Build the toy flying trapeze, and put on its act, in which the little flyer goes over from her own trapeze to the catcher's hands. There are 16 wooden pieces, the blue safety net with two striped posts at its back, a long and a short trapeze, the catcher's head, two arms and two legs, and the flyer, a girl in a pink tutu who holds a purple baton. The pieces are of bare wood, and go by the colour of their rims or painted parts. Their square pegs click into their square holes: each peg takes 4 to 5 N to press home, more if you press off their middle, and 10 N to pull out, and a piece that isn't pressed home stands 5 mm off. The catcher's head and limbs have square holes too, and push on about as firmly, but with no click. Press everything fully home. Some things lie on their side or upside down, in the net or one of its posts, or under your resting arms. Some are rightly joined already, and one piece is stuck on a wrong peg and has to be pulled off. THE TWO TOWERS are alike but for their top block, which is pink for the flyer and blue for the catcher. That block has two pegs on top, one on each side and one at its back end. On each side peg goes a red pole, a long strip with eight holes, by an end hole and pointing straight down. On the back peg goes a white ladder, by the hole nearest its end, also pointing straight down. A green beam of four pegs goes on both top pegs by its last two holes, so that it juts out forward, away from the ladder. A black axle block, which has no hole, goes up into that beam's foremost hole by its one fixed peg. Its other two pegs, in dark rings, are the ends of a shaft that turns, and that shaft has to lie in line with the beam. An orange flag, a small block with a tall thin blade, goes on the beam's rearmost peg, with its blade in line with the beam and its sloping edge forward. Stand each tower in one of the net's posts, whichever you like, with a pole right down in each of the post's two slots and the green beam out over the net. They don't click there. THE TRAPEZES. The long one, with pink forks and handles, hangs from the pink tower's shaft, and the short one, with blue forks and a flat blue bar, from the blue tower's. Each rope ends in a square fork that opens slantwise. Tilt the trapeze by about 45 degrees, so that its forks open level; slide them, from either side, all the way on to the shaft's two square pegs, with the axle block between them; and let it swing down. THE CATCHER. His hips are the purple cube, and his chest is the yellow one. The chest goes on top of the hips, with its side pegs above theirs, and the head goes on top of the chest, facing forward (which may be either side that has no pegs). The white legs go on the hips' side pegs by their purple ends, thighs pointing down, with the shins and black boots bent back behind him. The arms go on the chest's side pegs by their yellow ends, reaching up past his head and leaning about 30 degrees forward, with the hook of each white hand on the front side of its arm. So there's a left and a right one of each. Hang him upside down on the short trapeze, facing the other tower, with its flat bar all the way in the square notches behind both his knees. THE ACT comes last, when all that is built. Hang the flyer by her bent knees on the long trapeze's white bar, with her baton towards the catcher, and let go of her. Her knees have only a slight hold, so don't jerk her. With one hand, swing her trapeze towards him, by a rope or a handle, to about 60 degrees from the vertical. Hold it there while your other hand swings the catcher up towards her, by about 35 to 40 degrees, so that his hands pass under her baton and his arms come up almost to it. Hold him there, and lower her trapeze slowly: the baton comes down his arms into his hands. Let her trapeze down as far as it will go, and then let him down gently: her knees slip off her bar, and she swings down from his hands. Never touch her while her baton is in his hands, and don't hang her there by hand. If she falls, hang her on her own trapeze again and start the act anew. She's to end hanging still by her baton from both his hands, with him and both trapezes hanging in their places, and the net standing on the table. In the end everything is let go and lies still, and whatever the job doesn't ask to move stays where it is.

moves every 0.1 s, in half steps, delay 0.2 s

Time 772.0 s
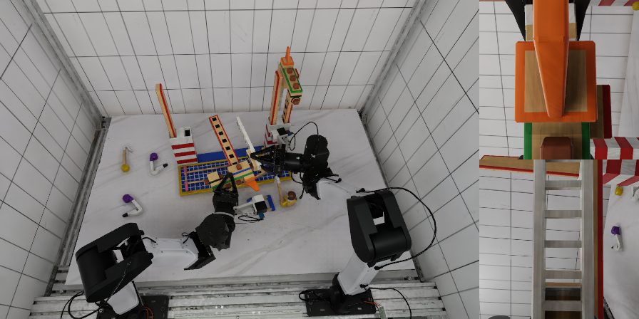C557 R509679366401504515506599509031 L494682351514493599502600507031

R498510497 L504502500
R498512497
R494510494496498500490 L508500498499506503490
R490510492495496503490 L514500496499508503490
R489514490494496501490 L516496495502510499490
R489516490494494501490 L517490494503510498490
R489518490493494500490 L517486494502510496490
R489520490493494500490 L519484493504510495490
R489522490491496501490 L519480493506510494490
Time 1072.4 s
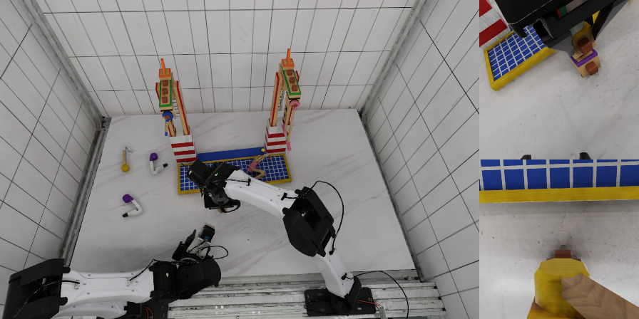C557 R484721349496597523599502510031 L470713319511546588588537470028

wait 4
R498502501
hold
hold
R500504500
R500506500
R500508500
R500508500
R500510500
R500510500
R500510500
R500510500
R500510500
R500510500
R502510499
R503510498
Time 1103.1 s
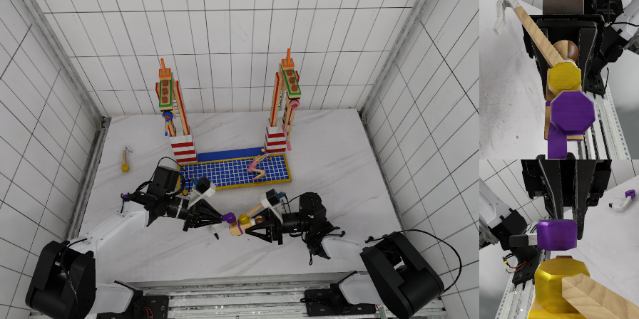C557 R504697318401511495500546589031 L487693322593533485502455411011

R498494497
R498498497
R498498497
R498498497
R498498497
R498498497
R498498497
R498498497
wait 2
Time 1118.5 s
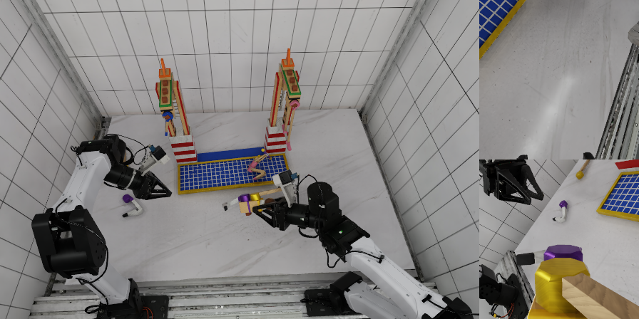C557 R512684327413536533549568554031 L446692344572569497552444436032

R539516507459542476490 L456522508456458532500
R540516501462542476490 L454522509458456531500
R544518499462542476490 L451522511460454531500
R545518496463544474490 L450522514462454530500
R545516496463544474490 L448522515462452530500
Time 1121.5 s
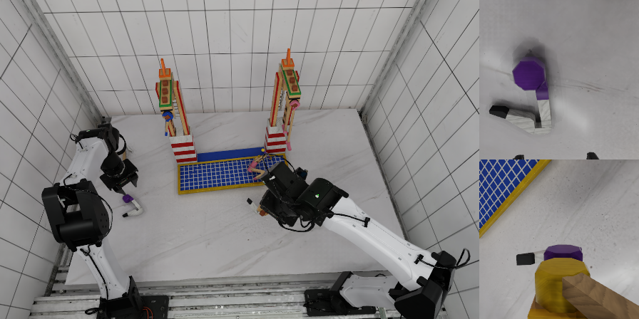C557 R521687329473590534579541454031 L407716358508599491572501570036

R506506499499500494490 L484528489490494506500
R506506499499500494490 L482522490490496506500
R506506499499500494490 L484520489491496505500
R506506499499500494490 L484520489493496507500
R506506499497500495490 L484520489493496507500
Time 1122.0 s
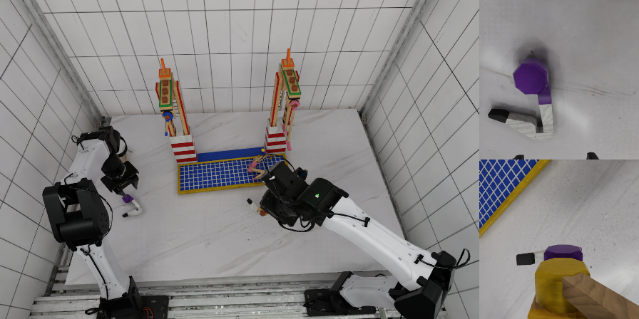C557 R521687329473590534579541454031 L407717357508599490571501570036

R504506500 L484518489491496505500
L483514492493496507500
L483514492493496507500
L483514492493496507500
L483514492493496507500
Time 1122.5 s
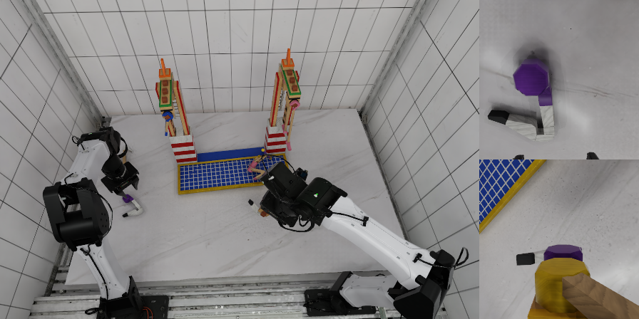C557 R521687329475591533579539453031 L407718357507599490571502570036

L485514491491496505500
L486514492493496504500
L490510492495496503500
L494506494
L494506494
L495506496
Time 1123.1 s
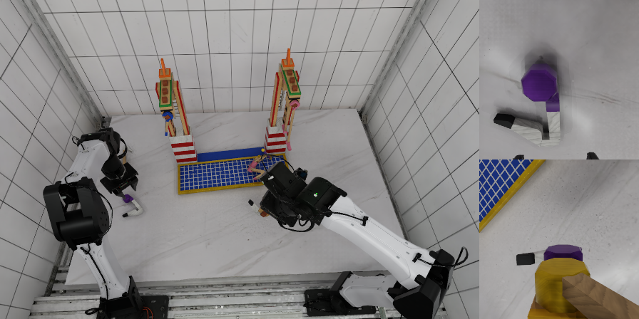C557 R521687329475591533580538454031 L406719357506599489570504571036

L497504495
L497504495
L497504495
L497504495
L497504495
L497506495
L497504495
L498504497
L498504497
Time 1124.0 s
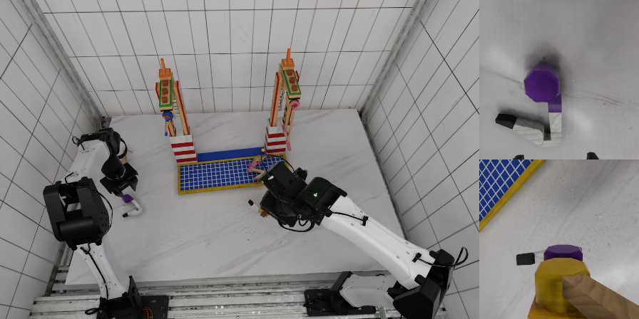C557 R521687329475591533580538454031 L405719356505599488570505572036

L498504497
L498504497
hold
L499502498
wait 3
L501514497
L503524493
L504540491
L506542494
L504534502
L502526508
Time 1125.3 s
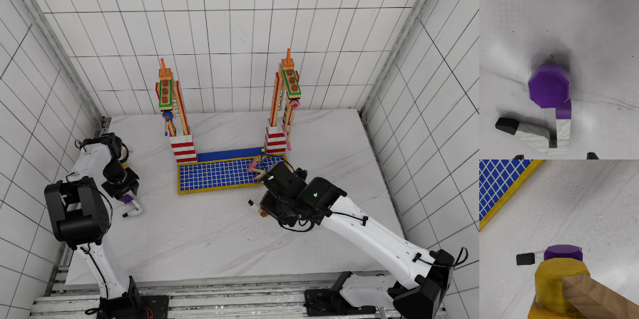C557 R521687329475591533580538454031 L406725353506599484569507572036

L502522511505502501500
L504516510
L502516508
L504516507
L505518504
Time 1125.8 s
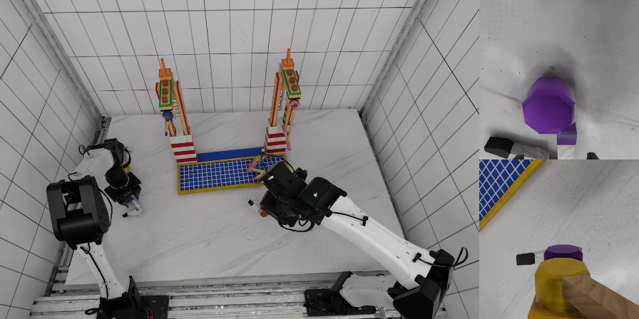C557 R521687329475591533580538454031 L406729353505599486569506572036

L505520504
L505520504
L505514504
L505508504
L503504505
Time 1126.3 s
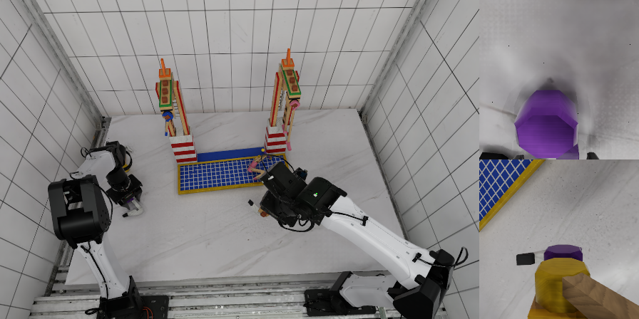C557 R521687329475591533580538454031 L406732353505599486569507572036

L503502505
L505500504
L505500504
L505500504
L505500504
L505500504
L505500504
L504500502
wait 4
L503500501500502500463
L502500499500500500463
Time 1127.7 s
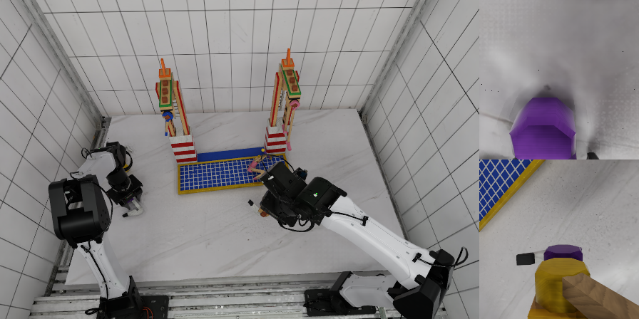C557 R521687329475591533580538454031 L406733353505599487569506572036

L502500499500500500486
L502500499500500500490
L502500499500500500490
L502500499500500500490
L502486499
L502470499
L507428503505502501490
L510388508511502503490
L526350515525504503490
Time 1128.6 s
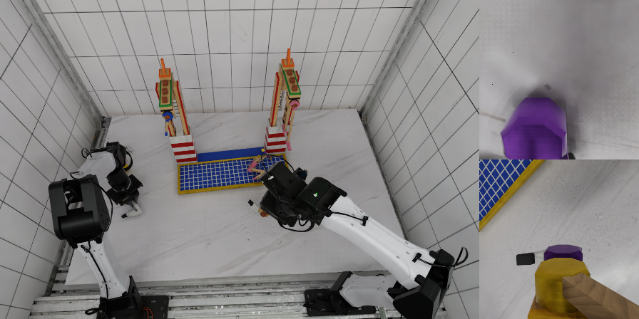C557 R521687329475591533580538454031 L406732353505599485569507572010

L538330512535506507490
L560336491538510509490
L575352477538514509490
L576388467534516510490
L570422462530516510490
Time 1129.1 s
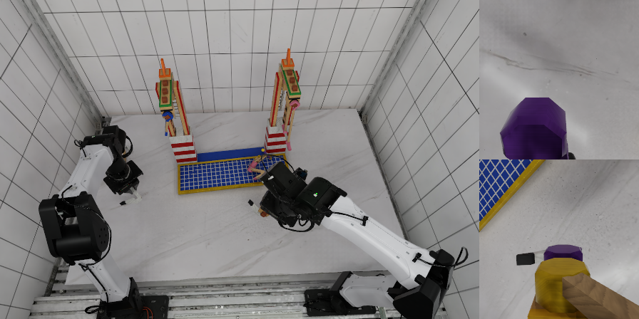C557 R521687329475591533580538454031 L417703354500600508576494565010

L557448463525514510490
L556464466529516513490
L560468472539520514490
L544472487535514511490
L546476498541516510490
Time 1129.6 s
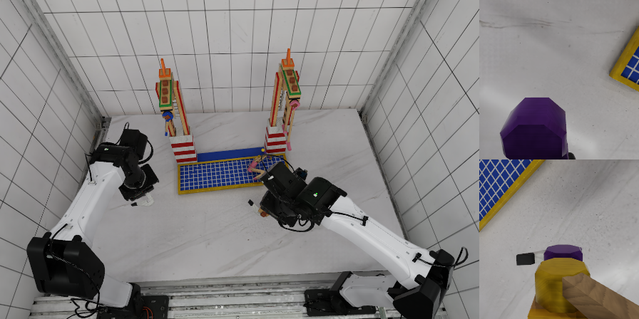C557 R521687329475591533580538454031 L432697343495598521586493551010

L548484506546518510490
L557498501549522512490
L564494505555526509490
L560488517560524506490
L561488524561522505490
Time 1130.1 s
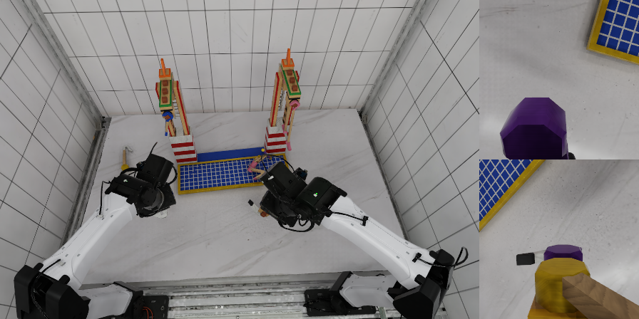C557 R521687329475591533580538454031 L443700337494592538594492534010

L563484527562522502490
L568480527563524499490
L567472525564524498490
L570466523565524495490
L573458519567524494490
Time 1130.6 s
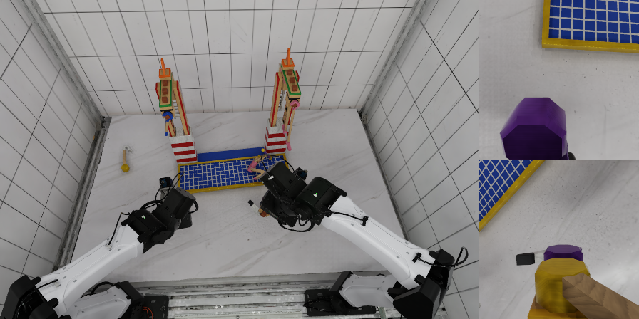C557 R521687329475591533580538454031 L456708334500577564599492509010

L575454515566524493490
L575446508566524493490
L575438504565524491490
L575432496564524489490
L574428490562524490490
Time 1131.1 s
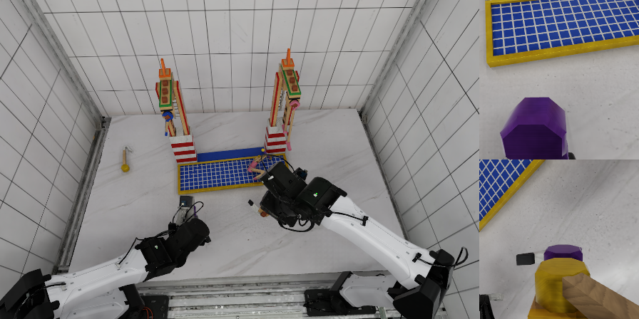C557 R521687329475591533580538454031 L469710330515556582599497484011

L574428483560524491490
L574426476560524494490
L576424470558522495490
L576418467556522496490
L578418466553520498490
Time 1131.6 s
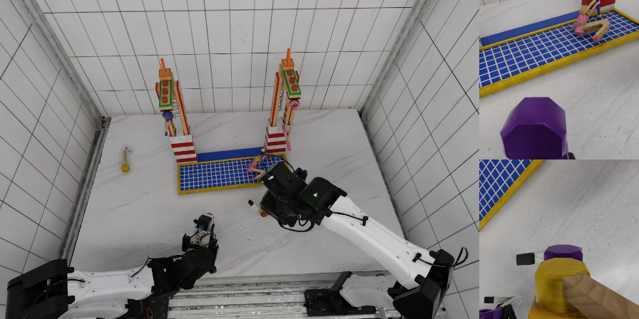C557 R521687329475591533580538454031 L483708322532532589592511462010

L581418467551520499490
L559426481539512495490
L564434489535512495490
L571434497532512495490
L580442496530514496490
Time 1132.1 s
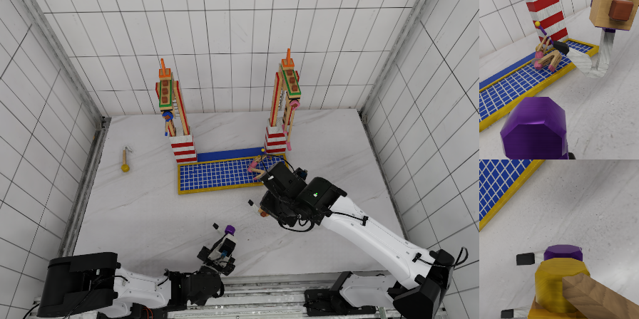C557 R521687329475591533580538454031 L494705316542518589584529454011

L575446504525512492490
L563448511520510487490
L553452514515508486490
L546456514512508485490
L538458517511506487490
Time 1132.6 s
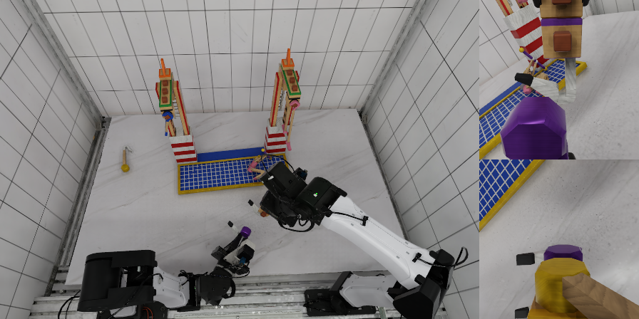C557 R521687329475591533580538454031 L506705316547510587578540453011

L533462515511506487490
L528464516508506486490
L527464517507504484490
L528462518507504484490
L527462517507504484490
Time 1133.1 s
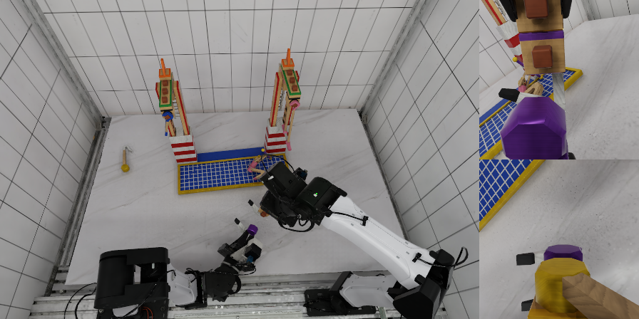C557 R521687329475591533580538454031 L509705319548509587577542453011

L522462513505504485490
L517462508505502485490
L514462508505502485490
L514462508505502485490
L513464506505502485490
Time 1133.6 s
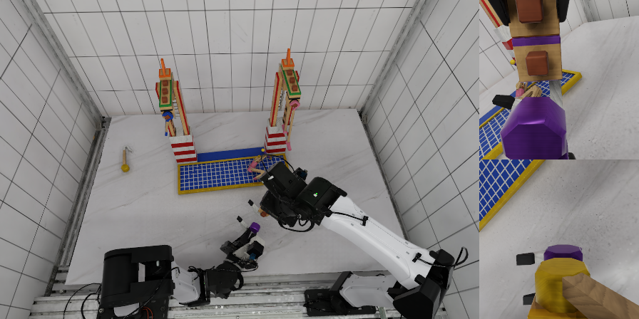C557 R521687329475591533580538454031 L510705320549509587577542452011

L513464506505502485490
L513464506505502485490
L513464506505502485490
L513464506505502485490
L511468507504502488490
L508476505504502491490
L504486502
L503492501
L503494501
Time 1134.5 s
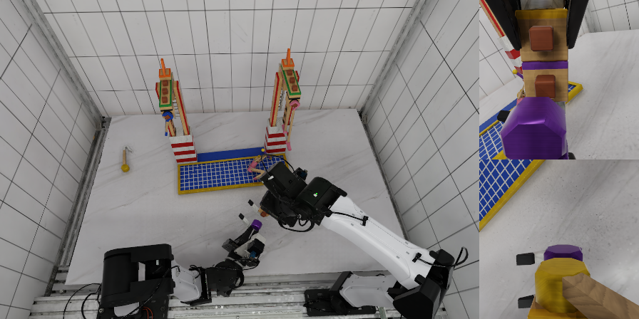C557 R521687329475591533580538454031 L512701320550504587579538453011

L501496502
hold
hold
R493498493502502499490 L500500500
R489496486
R489496486501504497490 L497502499
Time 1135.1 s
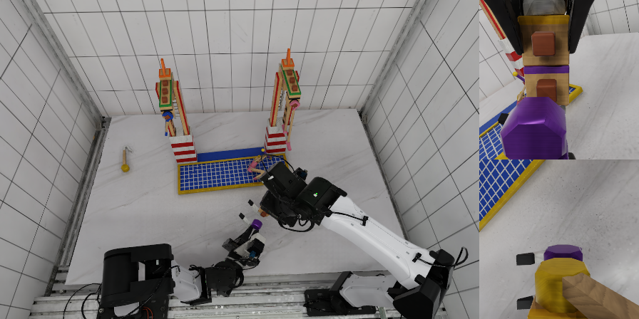C557 R521687328475591533580539453031 L512701320550504587579538453011

R492496486502506496490
R495496489502508496490
R501498490501506495490
R503498493501506495490
R504498495501504495490 L497504499
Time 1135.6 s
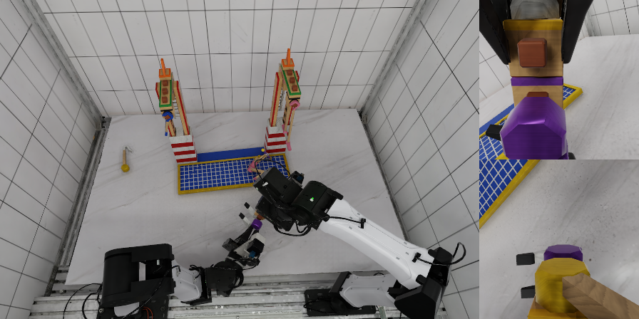C557 R518687325475591534579539453031 L512701320550503587580537453011

R503500493 L497504499
R503502493 L497504499
R504500495 L498504501
R504500495
R505500497
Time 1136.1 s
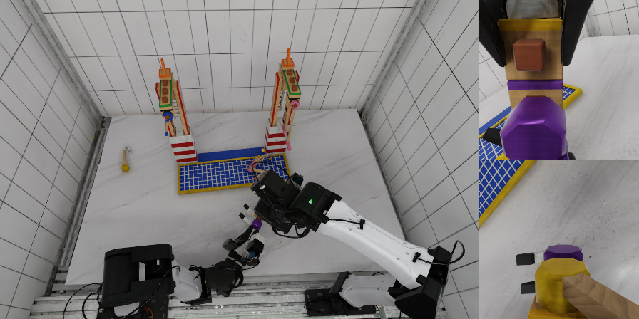C557 R517686324476591534579539452031 L512701320550503586580538452011

R506500499
R507500500
R507500500
R507500500
R507500500
R504500500
hold
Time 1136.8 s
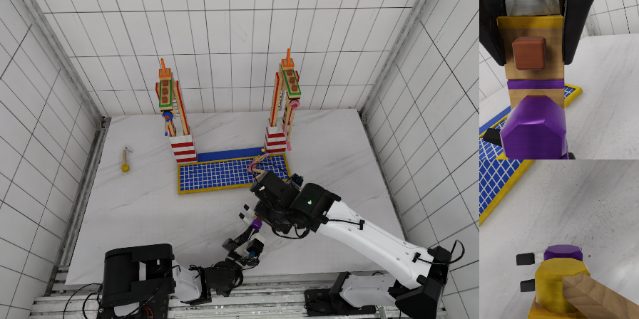C557 R518687324477591534579538452031 L512701321550503586579538452011

hold
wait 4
R499500498
R498500497
R498500497
R498500497
